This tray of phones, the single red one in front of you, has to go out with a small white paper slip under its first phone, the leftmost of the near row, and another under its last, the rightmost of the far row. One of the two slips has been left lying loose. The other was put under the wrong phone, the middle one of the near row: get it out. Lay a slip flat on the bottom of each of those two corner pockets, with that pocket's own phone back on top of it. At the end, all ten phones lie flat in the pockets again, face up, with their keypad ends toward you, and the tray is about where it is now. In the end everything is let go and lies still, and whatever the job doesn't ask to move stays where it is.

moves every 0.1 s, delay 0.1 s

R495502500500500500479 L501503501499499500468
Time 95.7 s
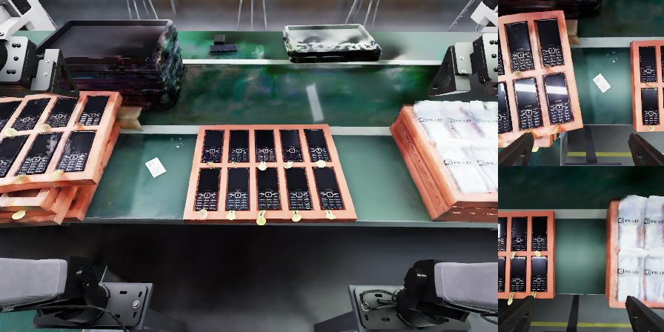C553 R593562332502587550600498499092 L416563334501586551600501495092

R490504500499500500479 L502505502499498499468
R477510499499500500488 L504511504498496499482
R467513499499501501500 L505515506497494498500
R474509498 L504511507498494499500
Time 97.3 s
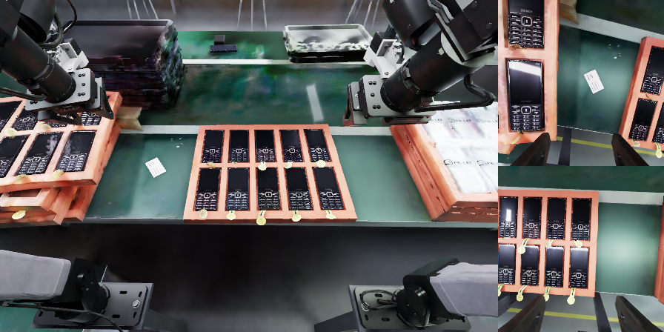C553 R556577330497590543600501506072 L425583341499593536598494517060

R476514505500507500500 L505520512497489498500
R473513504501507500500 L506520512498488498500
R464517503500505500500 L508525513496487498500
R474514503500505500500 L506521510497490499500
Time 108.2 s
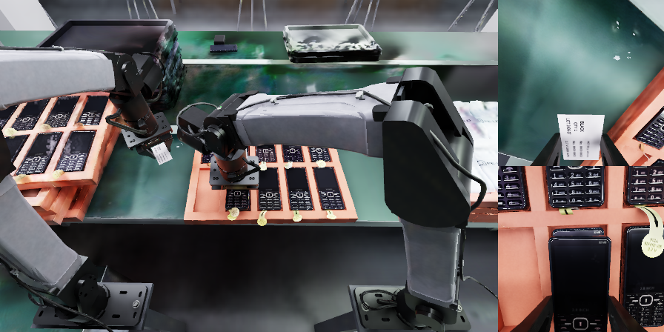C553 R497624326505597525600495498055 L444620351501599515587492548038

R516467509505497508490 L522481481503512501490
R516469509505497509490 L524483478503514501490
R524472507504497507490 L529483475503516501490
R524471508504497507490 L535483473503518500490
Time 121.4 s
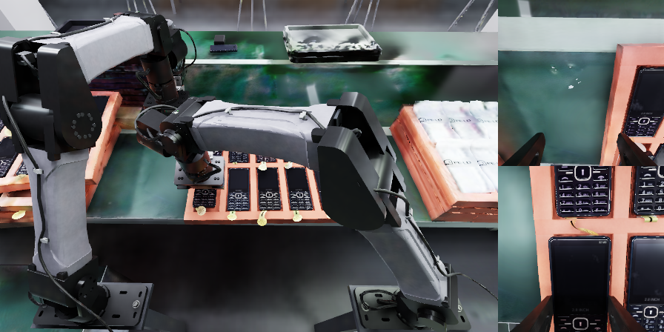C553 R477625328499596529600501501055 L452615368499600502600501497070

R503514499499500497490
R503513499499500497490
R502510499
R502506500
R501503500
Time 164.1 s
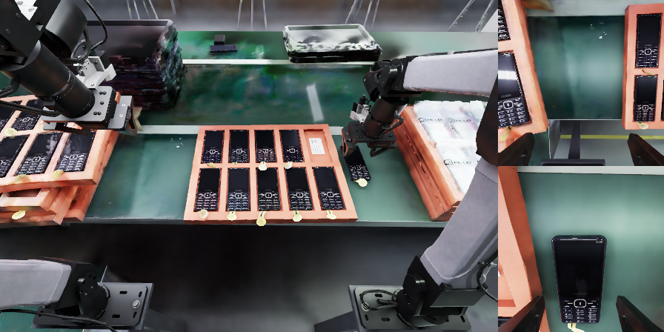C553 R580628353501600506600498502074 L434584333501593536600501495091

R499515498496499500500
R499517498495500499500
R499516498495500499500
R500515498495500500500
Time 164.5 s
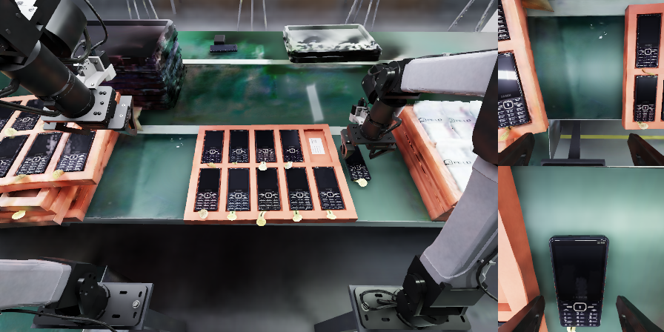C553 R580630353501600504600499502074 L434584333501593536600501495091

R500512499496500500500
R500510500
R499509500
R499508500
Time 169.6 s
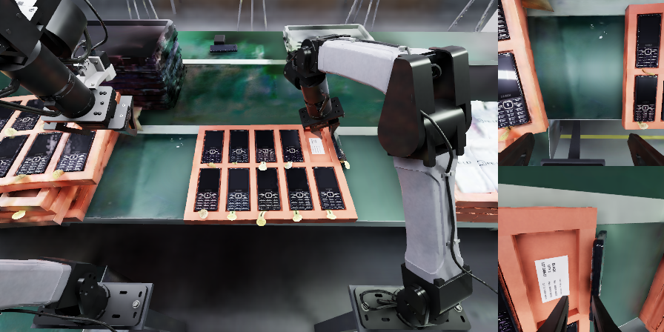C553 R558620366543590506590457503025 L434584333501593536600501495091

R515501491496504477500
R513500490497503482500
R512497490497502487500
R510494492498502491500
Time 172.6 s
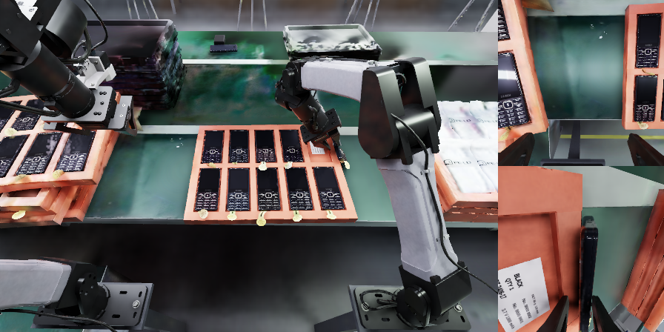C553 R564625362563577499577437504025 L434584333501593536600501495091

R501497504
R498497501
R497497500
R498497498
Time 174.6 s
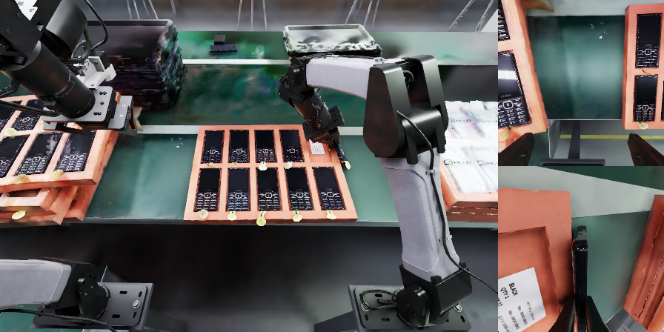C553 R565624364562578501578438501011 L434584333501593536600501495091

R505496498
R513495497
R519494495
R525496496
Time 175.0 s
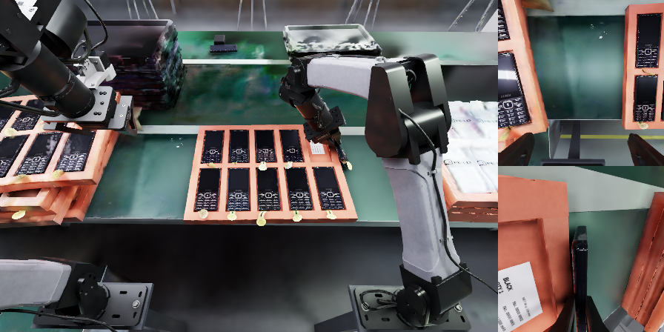C553 R566624362562578499578438503011 L434584333501593536600501495091

R527498500
R524501505504500501500
R519503508505500501500
R515503510506499501500
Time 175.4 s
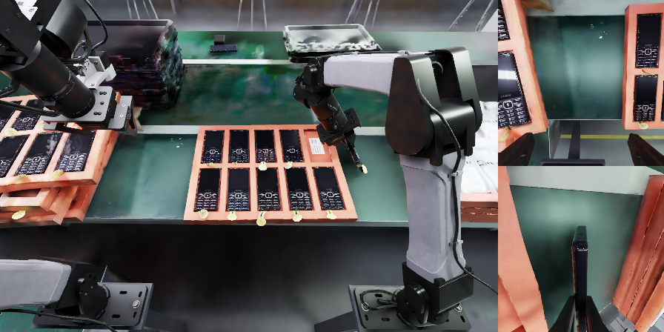C553 R574622358562578496578438504011 L434584333501593536600501495091

R512503509506499500500
R512502509506499500500
R509501510506499500500
R510503510505500500500
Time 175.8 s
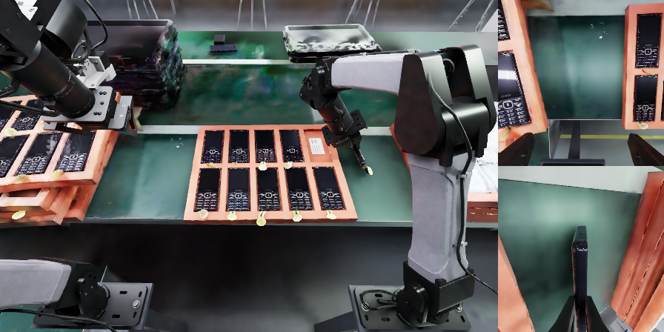C553 R577623357562578496578438505011 L434584333501593536600501495091

R510504510505500500500
R510505509505500500500
R508504509505500500500
R506502510506500500500
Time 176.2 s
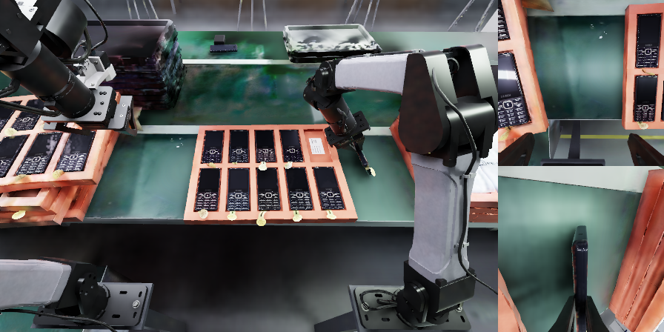C553 R579624357562578497578438505011 L434584333501593536600501495091

R505502511506500500500
R504502510505500500500
R504502510505500500500
R504501510505500500500
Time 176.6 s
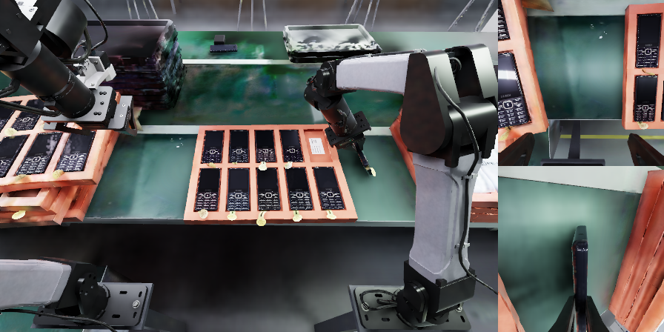C553 R579624357562578497578438505011 L434584333501593536600501495091

R504501509504500500500
R502501507503500500500
R500500504
hold
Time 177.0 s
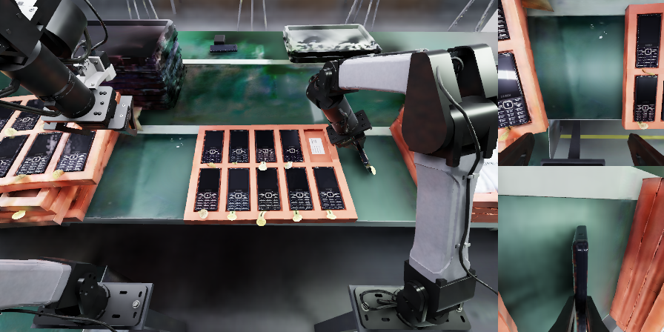C553 R581624359562579500579438502011 L434584333501593536600501495091

hold
hold
hold
R499502499500500506508
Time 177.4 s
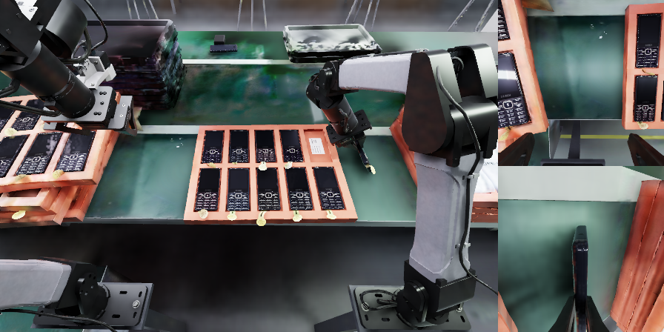C553 R581624359562579500579438502011 L434584333501593536600501495091

R499503499500500511508
R498506499500500518518
R496510499500501523513
R494515500499500527521
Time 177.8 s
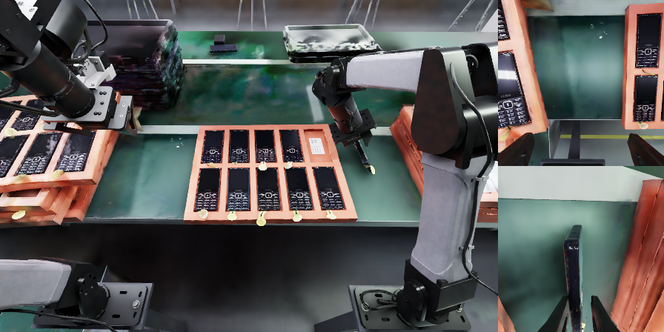C553 R582624359558581501581442502023 L434584333501593536600501495091

R492519500499500529515
R491520501499499529521
R490519502499498528514
R488515504500498523507
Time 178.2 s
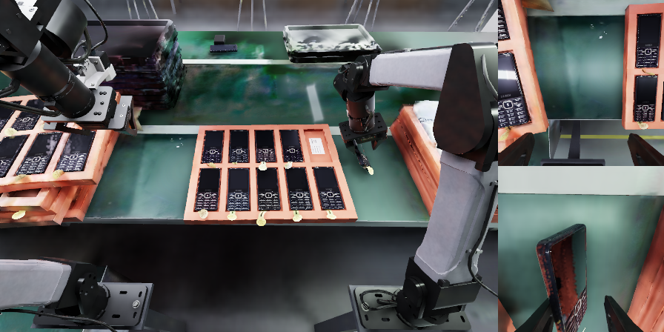C553 R585627358537593499593463500053 L434584333501593536600501495091

R487513504501498523512
R487512504501498524512
R486511503501499525517
R485509504501499525511
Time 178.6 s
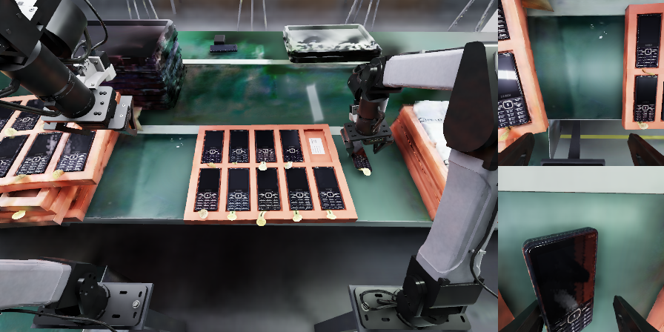C553 R585631358521598499598479501070 L434584333501593536600501495091

R484507504502499520505
R483505504502498515500
R485504503502498511500
R486502503501499509500
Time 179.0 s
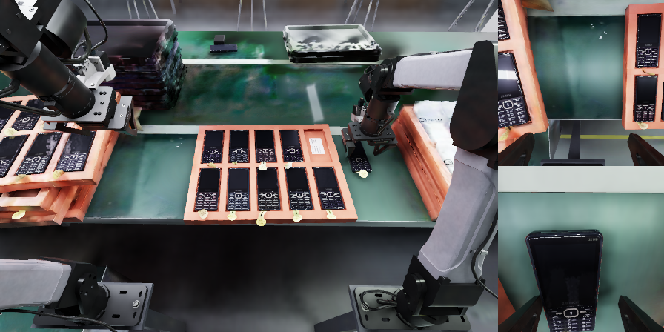C553 R585633358509600499600491501078 L434584333501593536600501495091

R488502504501499508500
R489502504501500508500
R490501503501500506500
R493501503501500505500
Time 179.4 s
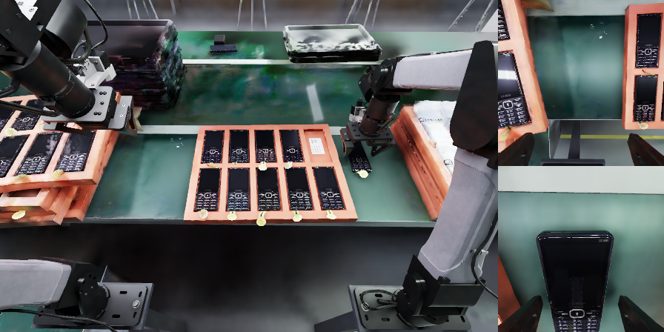C553 R583633358505600499600495501078 L434584333501593536600501495091

R496501502501500503500
R498501502
hold
hold
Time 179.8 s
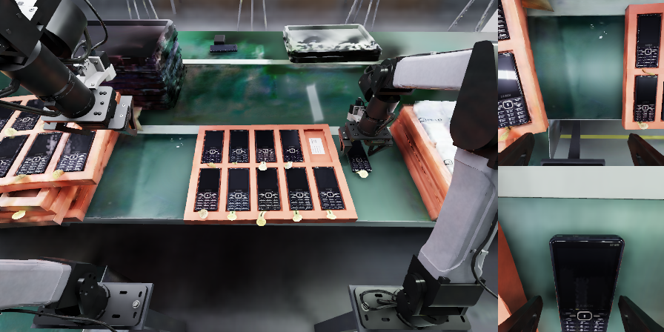C553 R582633359501600500600499502078 L434584333501593536600501495091

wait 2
R503502500500500499490
R504503500499500499490
R504503500499500499495
R503502499
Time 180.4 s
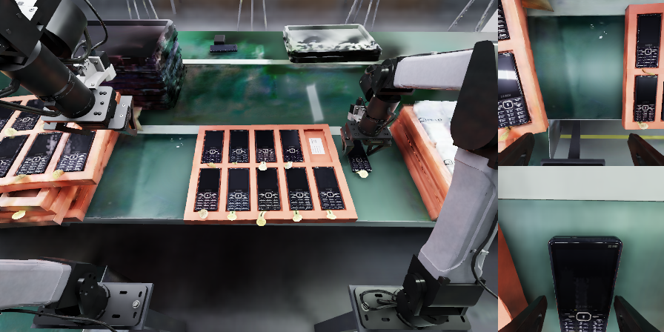C553 R582633359501600501600499501069 L434584333501593536600501495091

R502503499
R501503499
R501502499
R501502499
R501502499
R500502499
R500502499
R500502499
R500502500
R500502499
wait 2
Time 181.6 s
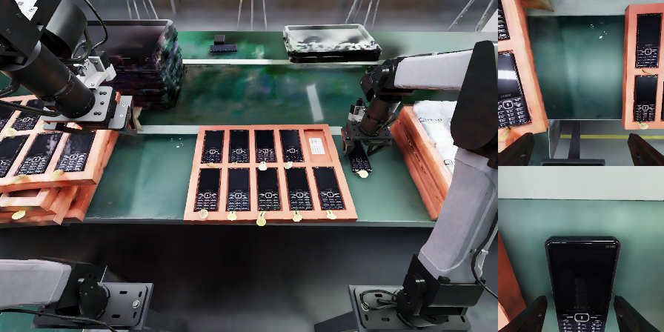C553 R582634359501600501600499501069 L434584333501593536600501495091

hold
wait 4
R501500500500500500477
R501500500500500500476
R500500500500500500487
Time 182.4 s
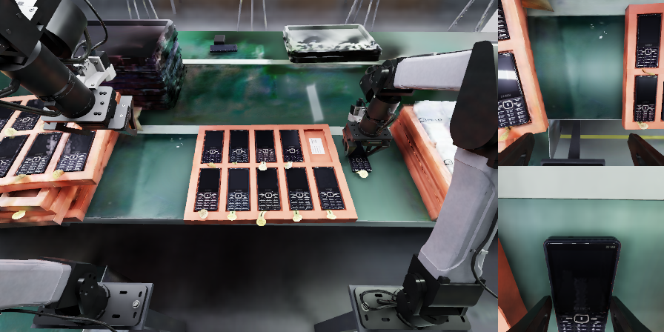C553 R582634359501600500600499501059 L434584333501593536600501495091

R500500500500500501492
R500500500500500501492
R500500500500500501492
R499496501501500501490
R499492501502500500490
R500481503505500500490
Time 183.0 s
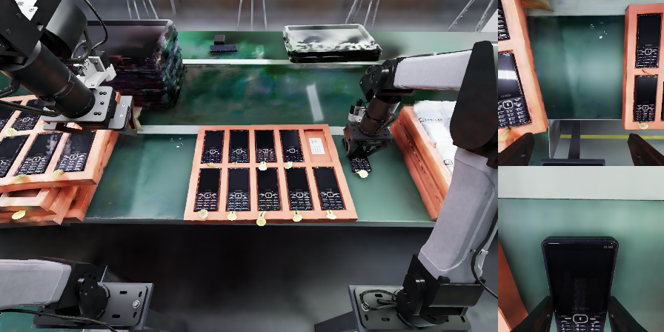C553 R583634359502600500600498501055 L434584333501593536600501495091

R500471505507500500490
R498458507510500500490
R497444509514500500490
R484438511515500501490
R473439512513500501490
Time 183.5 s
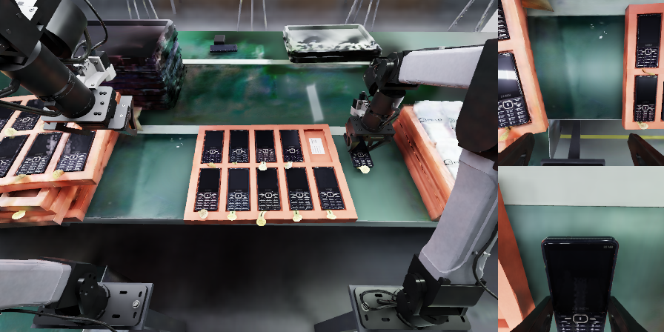C553 R583627361502600506600498501055 L434584333501593536600501495091

R460455510508500502490
R452471506504502502490
R453481501501503502490
R457491500499505502490
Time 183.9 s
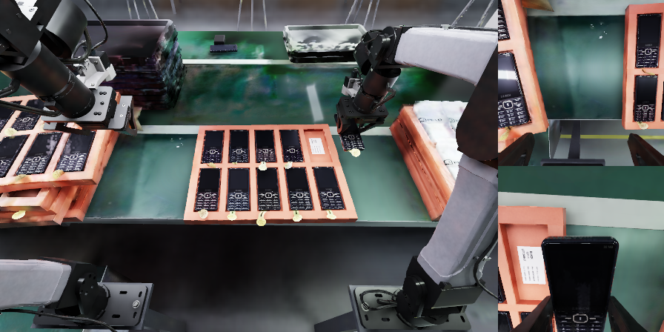C553 R571615365500599515600499506055 L434584333501593536600501495091

R463498501498505502490
R469504501497506502490
R478503500498506502490
R483504500498505501490
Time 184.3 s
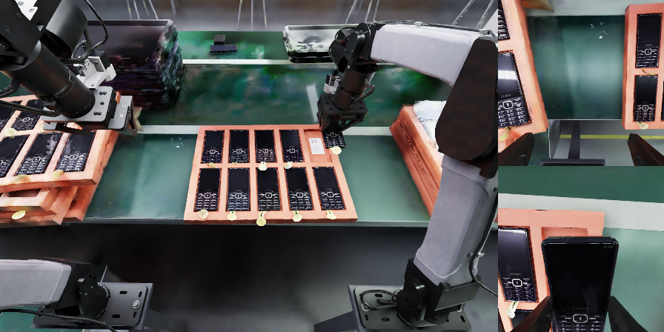C553 R560615366499599513600500505055 L434584333501593536600501495091

R486505500498504501490
R487506500498504501490
R487507499499503501490
R490504499499503501490
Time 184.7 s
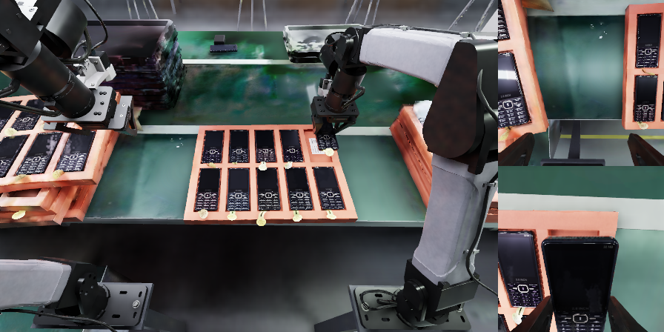C553 R556618367500599510600500504055 L434584333501593536600501495091

R492503499500503501490
R494505500500503501490
R494507500
R494509500500503500490
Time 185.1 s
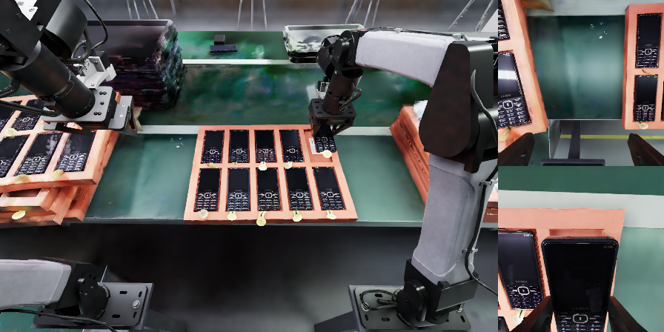C553 R556619366500600509600500503055 L434584333501593536600501495091

R494508500
R494507499
R495504500
R495503500
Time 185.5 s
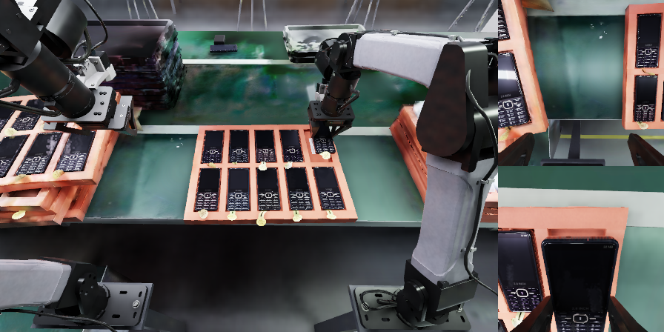C553 R555621366500600507600500503055 L434584333501593536600501495091

R496503500
R496503501
R496503500
R498502500
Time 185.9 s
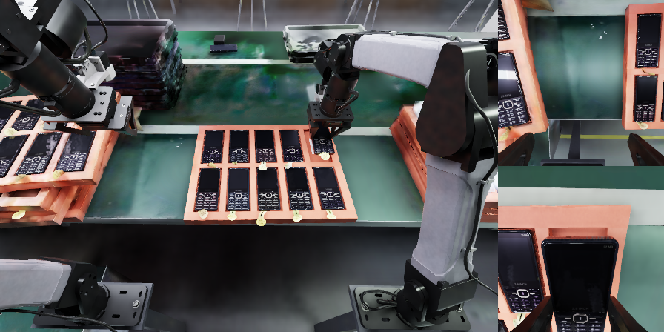C553 R555621366500600507600500502055 L434584333501593536600501495091

R499501501
hold
R500498502
R501498501
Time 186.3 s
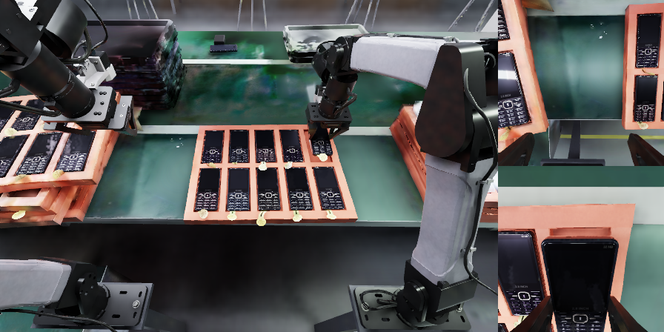C553 R554622365500600507600500500055 L434584333501593536600501495091

R501498500
R501498500
R500498500
R500498500
R500498500
R500498500
R500498500
R500498500
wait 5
R500504500499499500490
R500508500497499500490
R500512499496499500490
R499512500497499500490
R500514500496499500490
R500516500496500499490
R500516500496500499490
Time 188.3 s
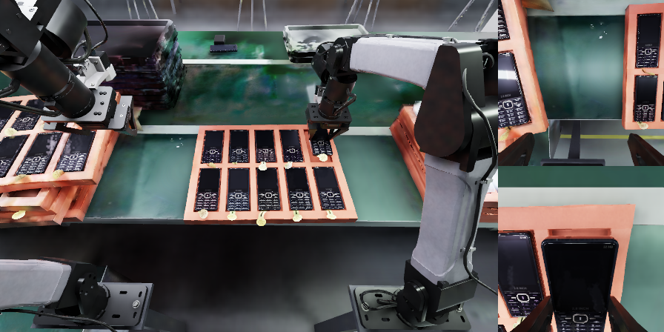C553 R554623365500600507600500500055 L434584333501593536600501495091

R500515500496499499490
R500514500496499500490
R500514500496499500490
R500515500496499500490
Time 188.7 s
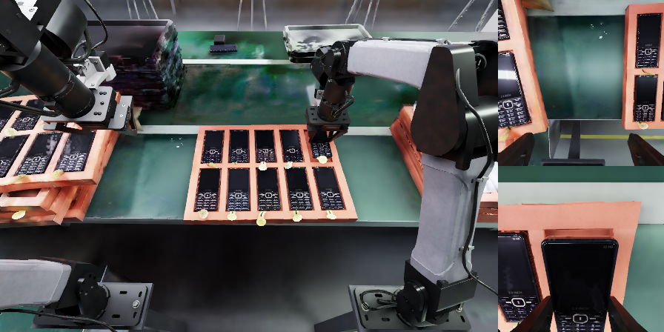C553 R554625365501600505600499500055 L434584333501593536600501495091

R500513500497500500490
R500511500
R500510500
R500510500
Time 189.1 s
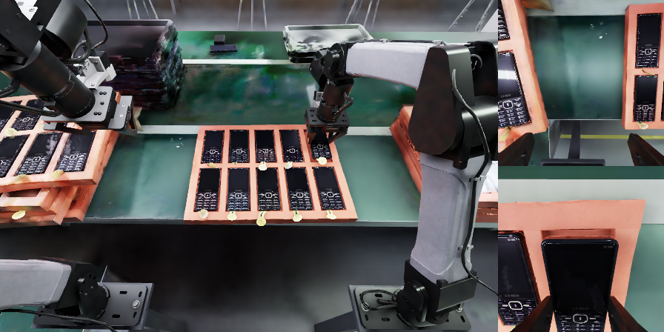C553 R554626365501600504600499500055 L434584333501593536600501495091

R500510500
R500510500
R500509500
R500506500
R500502501
hold
